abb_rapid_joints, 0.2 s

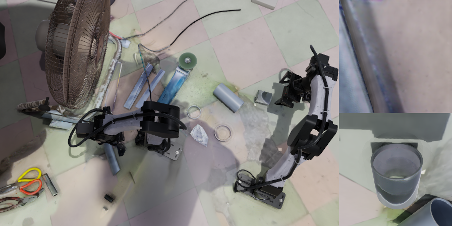R joints 3 119 104 -77 -21 86, 390 -143 123, -5 37 -93, -99 -12 0, 92. L joints 113 76 39 -52 6 77, -59 415 42, 8 7 -99, 58 -82 -1, 59. Camera -189 85 1258, 26 12 -96, 42 -91 0
T_ROB_R: MoveAbsJ [3.3,119.1,104.3,-77.3,-21.3,86.2], vmax, fine, tool0;
T_ROB_R: g_MoveTo 91.8;
T_ROB_L: MoveAbsJ [112.6,75.5,38.7,-52.1,6.2,77.5], vmax, fine, tool0;
T_ROB_L: g_MoveTo 58.5;

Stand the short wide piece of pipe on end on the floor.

T_ROB_L: MoveAbsJ [118.3,82.9,43.5,-48.9,9.5,71.7], vmax, fine, tool0;
T_ROB_L: g_MoveTo 57.9;
